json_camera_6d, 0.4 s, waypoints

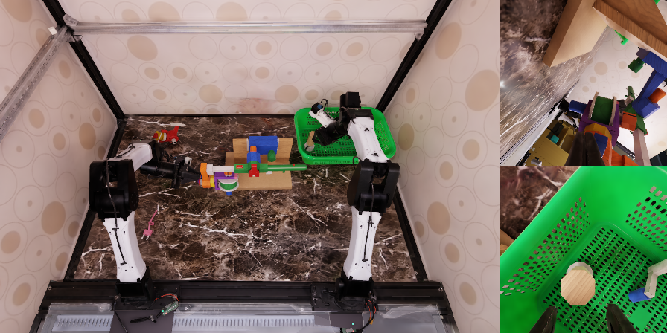R 271 -119 1028, -32 12 94, 78 -54 33, 42. L -180 34 933, 96 19 21, 26 -87 -43, 0. Camera 912, 0 -53 -85
{"right": {"position": [0.271, -0.119, 1.028], "rotation": [-0.542, -0.836, -0.082, 0.776, -0.536, 0.332], "gripper": 0.042}, "left": {"position": [-0.180, 0.034, 0.933], "rotation": [-0.100, -0.463, 0.881, 0.261, -0.866, -0.426], "gripper": 0.000}}

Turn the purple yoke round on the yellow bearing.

{"right": {"position": [0.271, -0.119, 1.028], "rotation": [-0.542, -0.836, -0.084, 0.776, -0.537, 0.330], "gripper": 0.043}, "left": {"position": [-0.177, 0.023, 0.921], "rotation": [-0.095, -0.439, 0.894, 0.255, -0.878, -0.404], "gripper": 0.000}}
